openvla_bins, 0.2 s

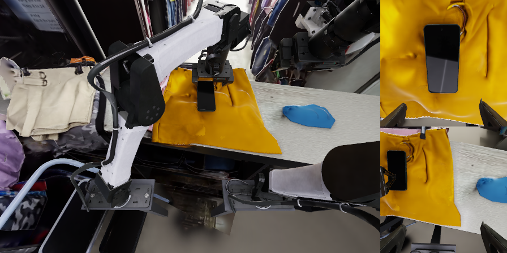R 273 -159 406, -2 10 99, 100 -1 2, 92. L 73 -159 560, -1 28 96, 100 1 0, 91. Camera 552, 0 -55 -84

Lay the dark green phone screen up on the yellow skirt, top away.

done
